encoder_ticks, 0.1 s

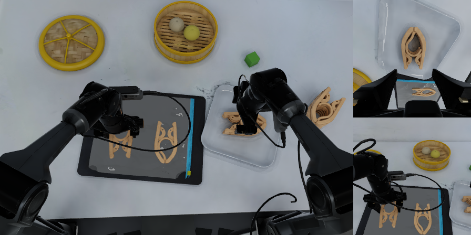R joints 16 93 -70 1 67 109, 301 -200 95, 1 10 -100, -100 2 -1, 85. L joints -30 97 -66 -4 63 -26, 266 132 64, -6 -7 -100, 1 100 -7, 68. Camera 3 26 901, 34 -6 -94, -3 -100 5
2229,3104,1248,2058,2815,3290,85,1704,3149,1298,2005,2762,1748,68

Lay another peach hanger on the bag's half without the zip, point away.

2244,3137,1237,2003,2821,3349,86,1693,3168,1303,2060,2732,1729,61
